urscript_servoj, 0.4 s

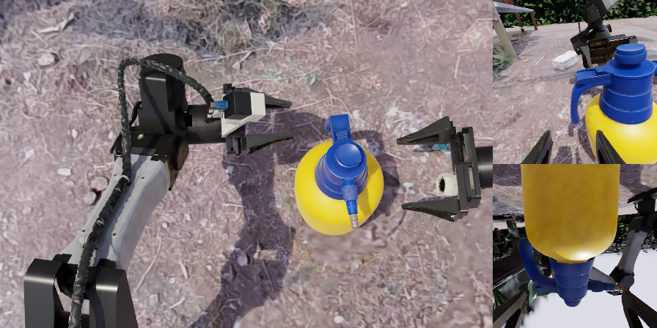R joints -5 114 78 -79 -76 70, 324 -125 204, -2 97 -22, -99 0 10, 93. L joints -7 110 70 -2 76 46, 401 49 222, 7 -98 -17, -100 -6 -7, 44. Camera 190 27 929, 20 11 -97, 0 -99 -11
servoj([-0.0869, 1.9811, 1.3562, -1.3827, -1.3221, 1.2253]) # right
rq_move(0) # right
servoj([-0.1135, 1.9280, 1.2218, -0.0390, 1.3184, 0.8026]) # left
rq_move(135) # left

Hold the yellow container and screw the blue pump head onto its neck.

halt
